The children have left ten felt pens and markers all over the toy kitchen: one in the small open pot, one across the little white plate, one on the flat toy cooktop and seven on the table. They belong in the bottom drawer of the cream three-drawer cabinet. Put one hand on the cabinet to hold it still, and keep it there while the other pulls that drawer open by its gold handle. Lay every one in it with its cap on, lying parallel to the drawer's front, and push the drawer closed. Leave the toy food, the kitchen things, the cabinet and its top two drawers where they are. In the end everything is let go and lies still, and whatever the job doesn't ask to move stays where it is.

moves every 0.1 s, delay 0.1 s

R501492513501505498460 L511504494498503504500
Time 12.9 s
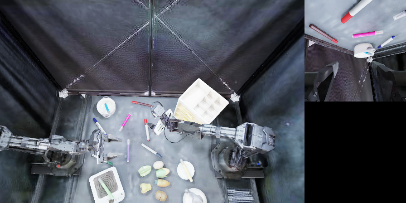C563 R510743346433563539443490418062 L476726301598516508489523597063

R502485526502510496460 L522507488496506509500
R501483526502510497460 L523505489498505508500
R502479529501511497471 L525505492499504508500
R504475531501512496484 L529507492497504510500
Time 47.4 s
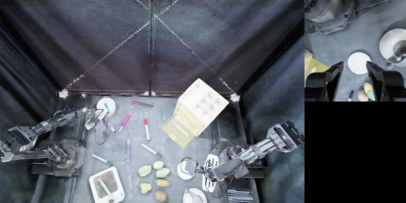C563 R580735276512599509471512405042 L445762345538593500570472565013

L537495500502500498490
L543494500503500498490
L531496501503501498490
L531495501503501498490
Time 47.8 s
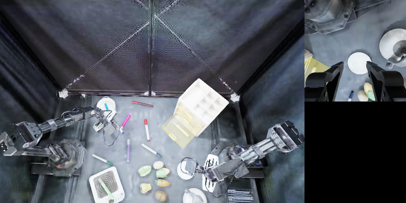C563 R580735276512599509471512405042 L456761343539592501569470565013

L536495502503500497490
L544494500503500497490
L532495500503501498490
L532494501503501498490
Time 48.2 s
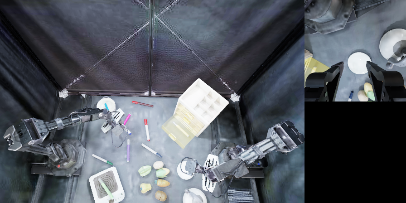C563 R580735276512599509471512405042 L467761342541591502569467565013

L537494502504500497490
L545493500504500497490
L533493500503501497490
L533493501503501497490
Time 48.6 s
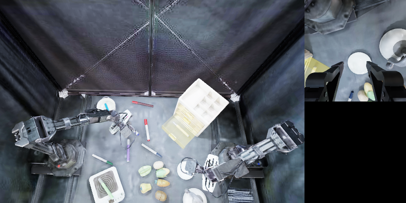C563 R580735276512599509471512405042 L479760341543590504568465565013

L538493502503500497490
L545492500504501497490
L534493499503501497490
L534492500503501496490
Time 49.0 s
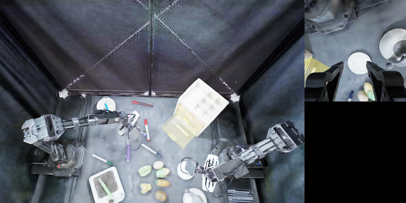C563 R580735276512599509471512405042 L491760339544590505567463564013

L539491501504500496490
L545490500504500496490
L534491498503501497490
L534490499503501496490
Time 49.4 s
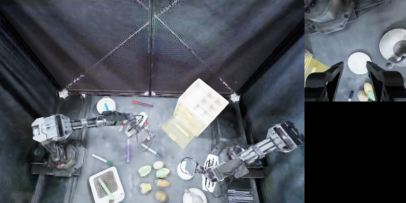C563 R580735276512599509471512405042 L502759338546589507566461564013

L539489501503500496490
L546489500504500496490
L534490499503501497490
L534489498503501497490
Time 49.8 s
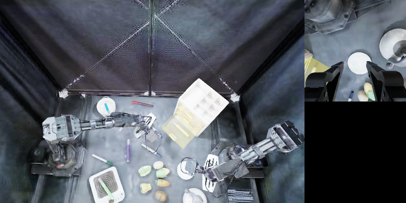C563 R580735276512599509471512405042 L513759338547588509565459563013

L538488500503500496490
L545487500504500495490
L534487498503501496490
L534487499503501496490
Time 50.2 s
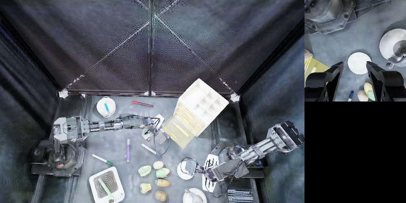C563 R580735276512599509471512405042 L524759336548587511565457563013

L539486500503500495490
L546487499504500495490
L534486498503501495490
L532492502503501496490
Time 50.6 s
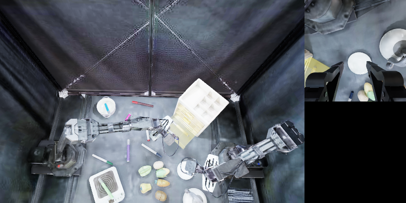C563 R580735276512599509471512405042 L535759335550586512564454562013

L536498508503500496490
L537502510503500496490
L532507514502500495490
L527512517502500496490
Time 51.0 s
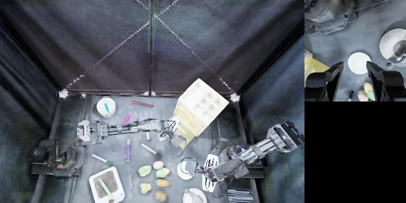C563 R580735276512599509471512405042 L545764336550585513564453561013

L519504515502500496490
L516500517502499496490
L515500518502499496490
L514498517502499496490
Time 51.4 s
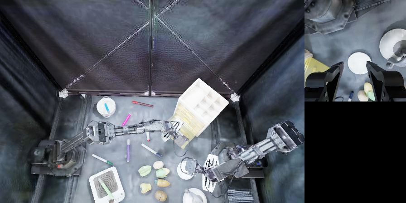C563 R580735276512599509471512405042 L551772339551585513564453561013

L511496514501500496490
L508491511501500496490
L507486508501500496490
L506484507502500497490
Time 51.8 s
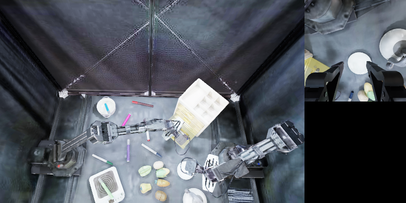C563 R580735276512599509471512405042 L553775341551585513564452561013

L505484507502500497490
L505484507502500497514
L505483507502500496513
L505484507501499497511
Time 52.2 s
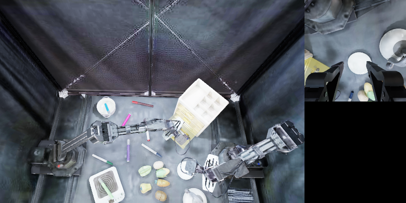C563 R580735276512599509471512405042 L553775341551585513563452561019

L502488504
L502489503
L501492503
L501493503
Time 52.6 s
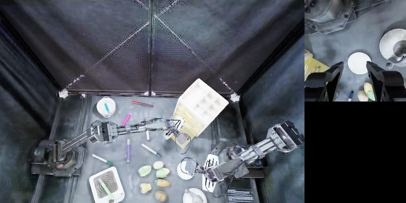C563 R580735276512599509471512405042 L553774342552584514563451560025

L496481496
L490471490
L479461479
L471459470
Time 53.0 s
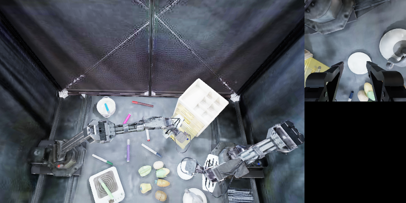C563 R580735276512599509471512405042 L551766342553583515561450561025

L468471464498502503517
L466487463497503505517
L464500465495502507510
L473505476496501506500
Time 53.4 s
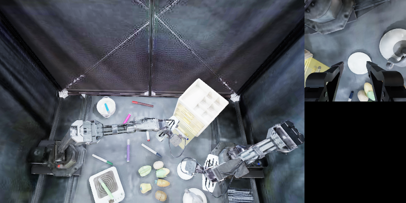C563 R580735276512599509471512405042 L541754333553584513562451562041

L473507476496501505500
L468511473496501506500
L463511468495501507500
L474511473496502505500
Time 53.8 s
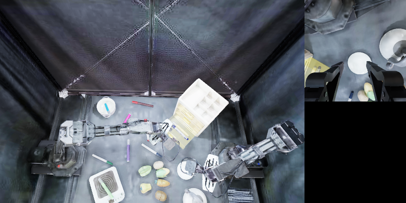C563 R580735276512599509471512405042 L532753327549587510564457564042

L473512474496502505500
L468514473496501506500
L463513469496501507500
L472513475497502506500
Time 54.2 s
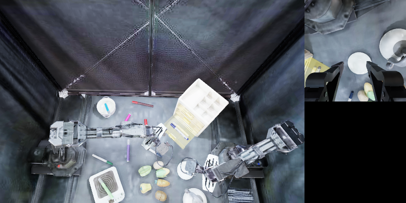C563 R580735276512599509471512405042 L522753320546589506566462565042

L471513475496502506500
L466515473496502507500
L462514470495501508500
L471515475496502507500
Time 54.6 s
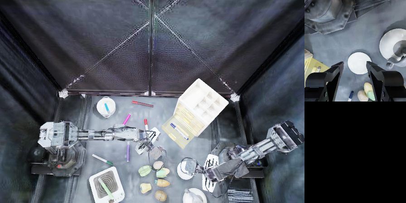C563 R580735276512599509471512405042 L512753312542591502567467566042

L470515475496502507500
L465516474496501508500
L460515469496501508500
L470515475497502507500
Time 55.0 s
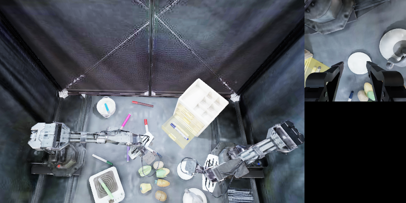C563 R580735276512599509471512405042 L504753305539592498568472567042

L469516477497502507500
L464517476496501508500
L459517472495501509500
L469516477497502508500
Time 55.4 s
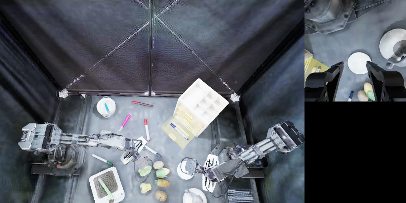C563 R580735276512599509471512405042 L495753298536593494570477568042

L468517477497502508500
L464517475496502509500
L458517471496502510500
L468516478497501508500
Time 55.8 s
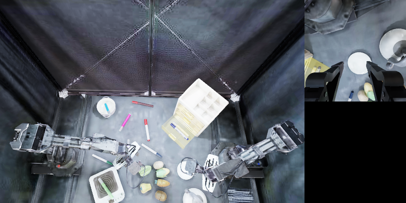C563 R580735276512599509471512405042 L484753290532594489571484568042

L467516478497502508500
L464517477497501509500
L461517475497502509500
L471517482498502508500
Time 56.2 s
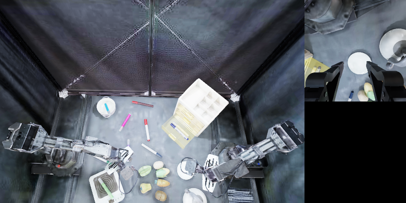C563 R580735276512599509471512405042 L475753283529595485572489569042

L474517485498502508500
L474518486499501508500
L474517486499501508500
L477517487499502508500
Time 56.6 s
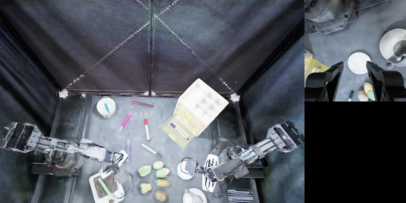C563 R580735276512599509471512405042 L470754279527595483572492569042

L481516490499502507500
L482517492500501507500
L483517492500501507500
L483517492500502507500
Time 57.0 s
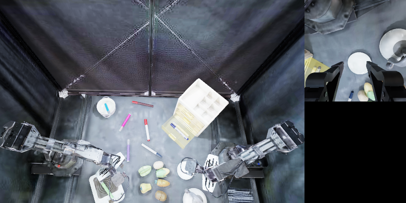C563 R580735276512599509471512405042 L466754276525595481573495569042

L483517492500502507500
L483516493500501507500
L484516494500501507500
L487516496501501507500
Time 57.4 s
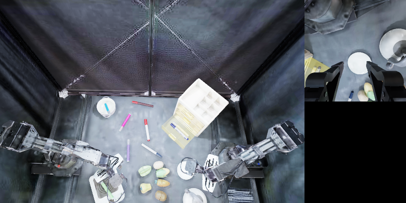C563 R580735276512599509471512405042 L464754274524595480573496568042

L489517497501502507500
L490516497501502506500
L491516498501502506500
L491516498501502506500
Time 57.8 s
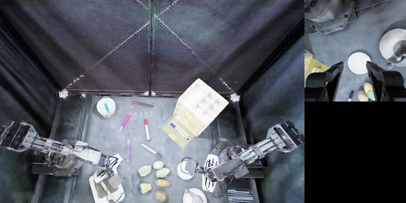C563 R580735276512599509471512405042 L463754274523595479573497569042

L492514498501502505500
L494509499501501503500
L497505500
L499502500
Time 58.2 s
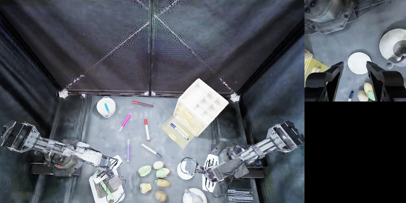C563 R580735276512599509471512405042 L461757274519596480574500568042

hold
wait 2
L490505490
L480509479
L475511472
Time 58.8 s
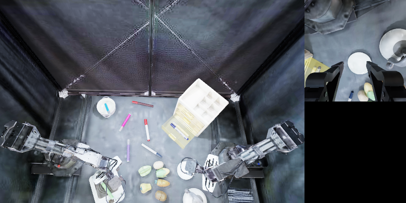C563 R580735276512599509471512405042 L458760271518596480573501568042

L475511471
L475512472
L484507482
L492513486
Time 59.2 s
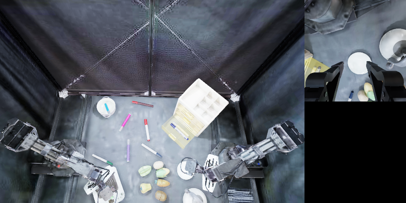C563 R580735276512599509471512405042 L449765260517596480574501567042

L497522489
L499522491
L501517495
L503511498
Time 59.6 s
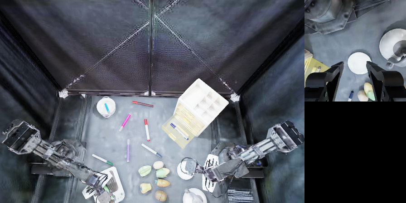C563 R580735276512599509471512405042 L449770258518596480574500567042

L502509499
L501505500
L500502499
hold
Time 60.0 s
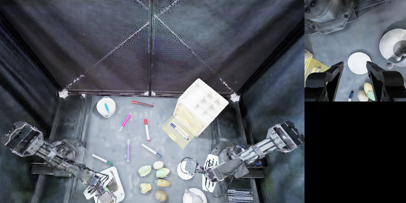C563 R580735276512599509471512405042 L449773257519596480574500568042

hold
L500500500500501501460
L500500500500500501460
L499501500500500501472
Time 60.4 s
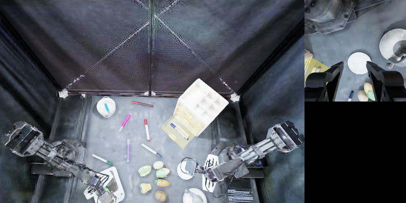C563 R580735276512599509471512405042 L449773257519596480574500567021

L500500499500500500488
L499500499500500500488
L499500499500500501488
L498486503
L497471506501500499490
L509464514506500492490
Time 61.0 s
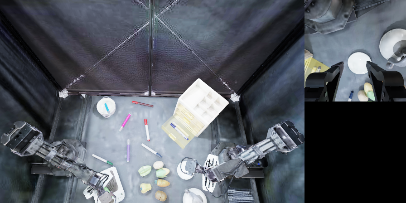C563 R580735276512599509471512405042 L448772258516597481574501567013

L524464519510499485490
L527475518510500485490
L524482513507501488490
L520487508505501491490
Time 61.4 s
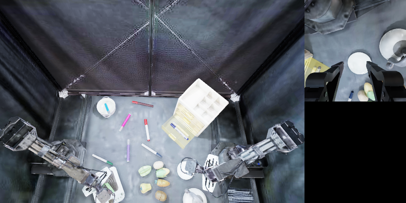C563 R580735276512599509471512405042 L451764264526596491572487568013

L517488506503500492490
L515489505503500493490
L515489504502500493490
L515488504502500493490
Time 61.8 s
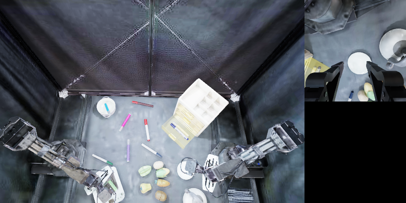C563 R580735276512599509471512405042 L455763267531595496572479567013

L515489504502500493490
L513489502501500494490
L511491500500500495490
L509492499500500496490
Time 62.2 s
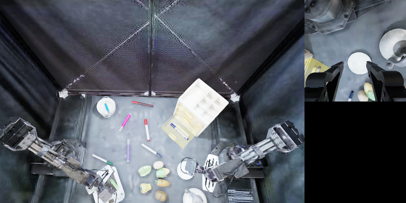C563 R580735276512599509471512405042 L457762269534594500571474566013

L508491499499500496490
L508492499499500497490
L508492499499500497490
L506494499
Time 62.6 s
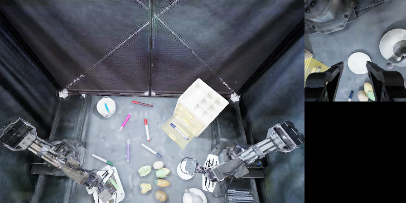C563 R580735276512599509471512405042 L458761268536593499570474566013

L504495500
L503497500
L501499501
hold
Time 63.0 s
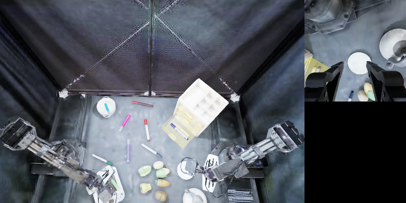C563 R580735276512599509471512405042 L458760268537593499570473566013

hold
hold
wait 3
L512500509501500499490
L524499518
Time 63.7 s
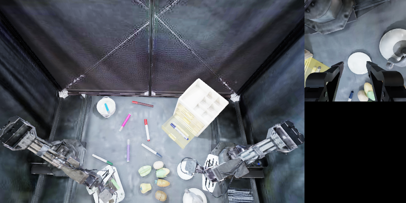C563 R580735276512599509471512405042 L459760268537593499570472566013

L526499518
L527500519501498499490
L530500519501499498490
L533500522
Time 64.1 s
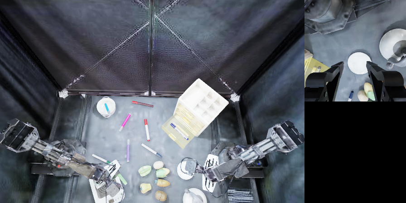C563 R580735276512599509471512405042 L468759275539592501570470565013

L523500516
L524500516501499499490
L528500517
L533500522501499498490
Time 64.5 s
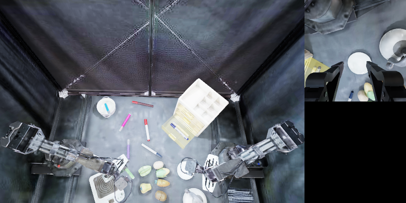C563 R580735276512599509471512405042 L479758283541591503569467564013

L524500516
L524500516501499498490
L528499517
L534498522501500498490
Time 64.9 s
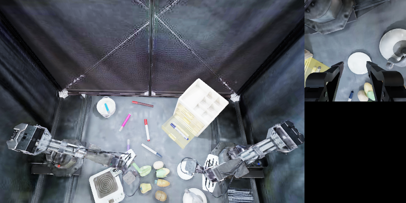C563 R580735276512599509471512405042 L488758290543590504568464564013

L524499516
L524500515500499499490
L529499517501499498490
L534498522
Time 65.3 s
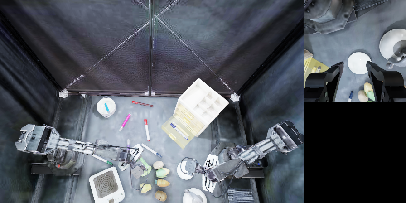C563 R580735276512599509471512405042 L497758297545589506568462563013

L524498516
L524498516500499498490
L528499517501500498490
L534498522
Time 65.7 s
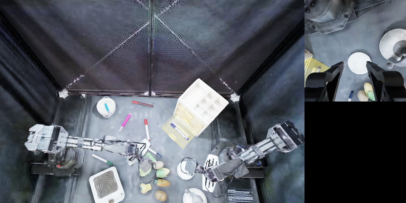C563 R580735276512599509471512405042 L505757303546589508567460563013

L525498516
L524497516500499498490
L528496517501499497490
L534496522501499497490
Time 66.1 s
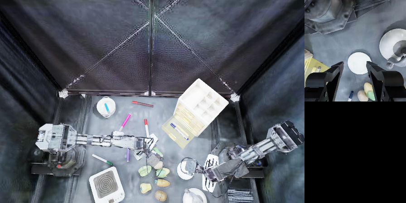C563 R580735276512599509471512405042 L516757311548587509566458562013

L524497516
L524496517500499498490
L529495518501499498490
L534495522501499497490
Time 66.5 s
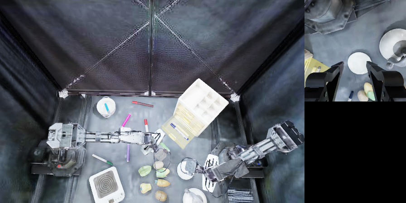C563 R580735276512599509471512405042 L526757318549586511565455562013

L524495516
L525494516
L529495517500500498490
L534494522501499497490
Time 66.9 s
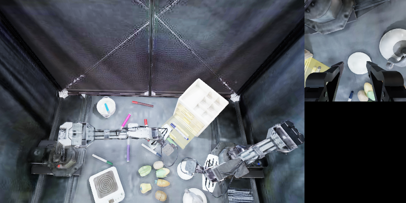C563 R580735276512599509471512405042 L534757324550586512564454561013

L524494516501499497490
L523499516
L526505517501500497490
L529508520
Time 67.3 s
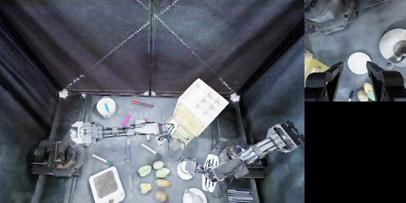C563 R580735276512599509471512405042 L544759332552585514563451560013

L525515520
L522520518
L515514510
L513509508
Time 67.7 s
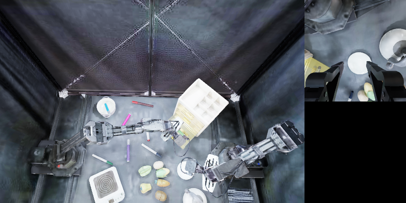C563 R580735276512599509471512405042 L551768339551585515563451560013

L514508507
L512506506
L509501505
L507494502
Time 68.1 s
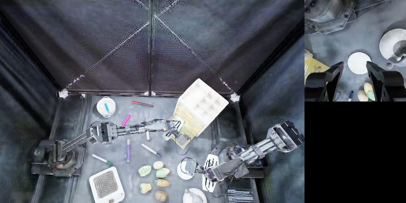C563 R580735276512599509471512405042 L553774341551585515563451560013

L505491501
L504491499
L503490499
L503491498499500498514
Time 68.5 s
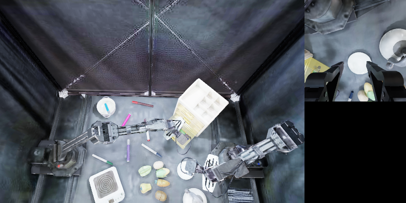C563 R580735276512599509471512405042 L554774342552584515563451560013

L503491499500500498513
L503491500500500498510
L502493498
L501493498
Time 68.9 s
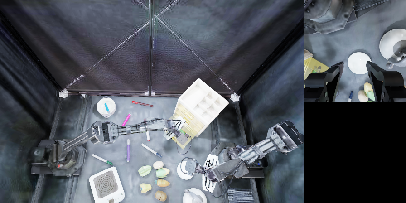C563 R580735276512599509471512405042 L555773342553584514562451561024

L501493499
L495483493
L489472488
L479460480
